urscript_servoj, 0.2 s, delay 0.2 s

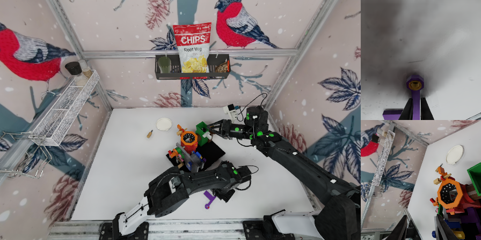R joints 17 81 63 -9 -46 42, 352 -76 268, 38 87 -31, 31 -43 -85, 39. L joints -71 132 106 -64 0 -25, 146 -115 18, -1 0 -100, -73 -69 1, 10. Camera -51 62 798, 65 0 -76, -1 -100 -1
servoj([0.2920, 1.4129, 1.1035, -0.1517, -0.7973, 0.7324]) # right
rq_move(143) # right
servoj([-1.2475, 2.2963, 1.8481, -1.1141, 0.0014, -0.4335]) # left
rq_move(227) # left

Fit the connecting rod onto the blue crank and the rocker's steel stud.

servoj([0.3186, 1.4409, 1.1246, -0.1256, -0.7819, 0.7545]) # right
servoj([-1.2457, 2.2621, 1.8811, -1.1561, 0.0052, -0.4201]) # left
rq_move(255) # left
